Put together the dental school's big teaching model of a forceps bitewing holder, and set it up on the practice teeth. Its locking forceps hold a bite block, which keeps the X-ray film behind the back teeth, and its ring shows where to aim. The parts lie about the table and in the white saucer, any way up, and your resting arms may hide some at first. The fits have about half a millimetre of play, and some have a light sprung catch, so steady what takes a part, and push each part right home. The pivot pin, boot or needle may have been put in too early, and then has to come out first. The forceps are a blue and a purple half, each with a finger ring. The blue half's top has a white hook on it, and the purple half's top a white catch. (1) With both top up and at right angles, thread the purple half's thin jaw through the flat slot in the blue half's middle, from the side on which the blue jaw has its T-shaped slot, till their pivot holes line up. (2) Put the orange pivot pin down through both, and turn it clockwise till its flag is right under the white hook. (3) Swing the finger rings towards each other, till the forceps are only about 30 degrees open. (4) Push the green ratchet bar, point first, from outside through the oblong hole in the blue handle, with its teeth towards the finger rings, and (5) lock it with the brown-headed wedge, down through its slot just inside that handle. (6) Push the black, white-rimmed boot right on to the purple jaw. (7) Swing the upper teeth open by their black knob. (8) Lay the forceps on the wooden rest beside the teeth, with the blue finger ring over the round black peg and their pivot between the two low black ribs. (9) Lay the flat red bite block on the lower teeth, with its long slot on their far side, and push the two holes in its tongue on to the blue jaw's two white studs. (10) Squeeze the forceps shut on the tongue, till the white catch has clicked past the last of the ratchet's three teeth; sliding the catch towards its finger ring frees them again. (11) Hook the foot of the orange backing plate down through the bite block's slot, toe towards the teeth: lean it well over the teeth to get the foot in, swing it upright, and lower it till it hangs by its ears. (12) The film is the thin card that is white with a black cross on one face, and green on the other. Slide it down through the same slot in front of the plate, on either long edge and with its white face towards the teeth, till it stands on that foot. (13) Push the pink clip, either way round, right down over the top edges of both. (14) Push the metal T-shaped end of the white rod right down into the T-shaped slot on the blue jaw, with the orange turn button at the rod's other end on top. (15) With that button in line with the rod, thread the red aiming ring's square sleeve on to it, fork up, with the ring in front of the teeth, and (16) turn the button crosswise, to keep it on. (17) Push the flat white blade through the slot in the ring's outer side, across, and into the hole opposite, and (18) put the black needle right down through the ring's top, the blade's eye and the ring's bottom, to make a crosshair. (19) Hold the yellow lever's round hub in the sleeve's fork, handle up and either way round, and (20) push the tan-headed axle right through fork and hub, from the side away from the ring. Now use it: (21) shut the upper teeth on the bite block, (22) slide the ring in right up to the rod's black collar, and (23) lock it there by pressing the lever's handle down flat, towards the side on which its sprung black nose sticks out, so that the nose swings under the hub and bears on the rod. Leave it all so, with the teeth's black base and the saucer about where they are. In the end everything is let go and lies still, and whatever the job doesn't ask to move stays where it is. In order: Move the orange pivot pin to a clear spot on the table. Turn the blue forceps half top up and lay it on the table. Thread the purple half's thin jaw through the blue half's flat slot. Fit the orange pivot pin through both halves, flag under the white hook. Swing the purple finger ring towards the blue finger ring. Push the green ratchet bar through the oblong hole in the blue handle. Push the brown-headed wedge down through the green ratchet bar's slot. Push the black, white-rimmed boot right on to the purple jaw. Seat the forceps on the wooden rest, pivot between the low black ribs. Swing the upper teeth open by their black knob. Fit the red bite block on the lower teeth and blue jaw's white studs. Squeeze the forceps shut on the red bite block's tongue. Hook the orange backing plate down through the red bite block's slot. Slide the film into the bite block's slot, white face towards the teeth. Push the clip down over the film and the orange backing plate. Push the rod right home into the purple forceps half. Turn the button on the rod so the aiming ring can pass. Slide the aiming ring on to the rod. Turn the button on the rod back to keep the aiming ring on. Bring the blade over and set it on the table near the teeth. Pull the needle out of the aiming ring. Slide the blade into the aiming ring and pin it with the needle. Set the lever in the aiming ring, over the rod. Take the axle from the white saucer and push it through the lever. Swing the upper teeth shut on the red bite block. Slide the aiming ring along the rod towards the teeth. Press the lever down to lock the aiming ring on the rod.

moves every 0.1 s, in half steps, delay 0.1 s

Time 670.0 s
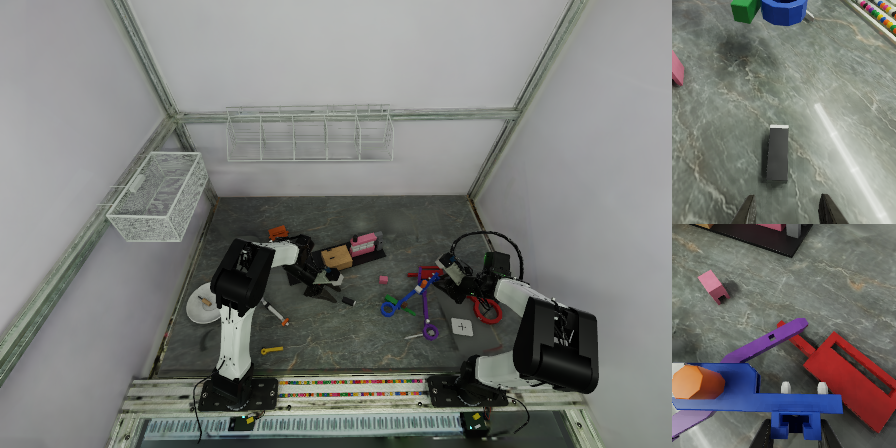C551 R587702355445570546568506573026 L499709352577556468460502408038

L506502502495504490500
L506498502495502490500
L506498502494500491500
L506498502494500491500
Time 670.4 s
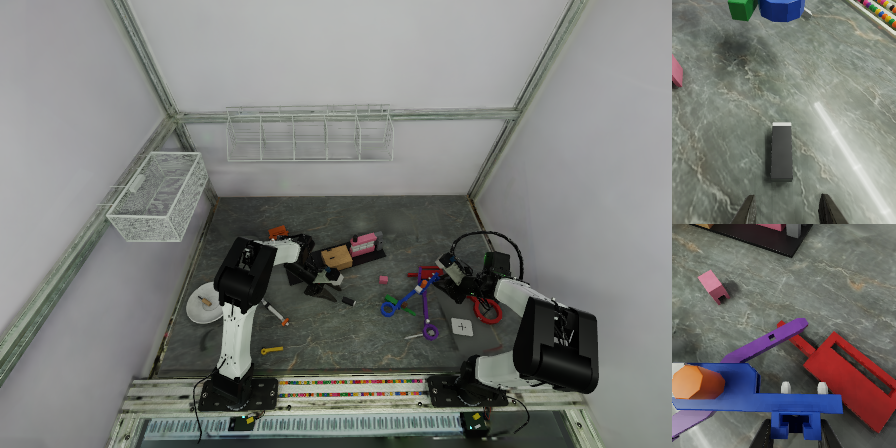C551 R587702355445570546568506573026 L499710352576556467459503409038

L506498502494500491500
L506498502495500492500
L504496500497500493500
L502496501
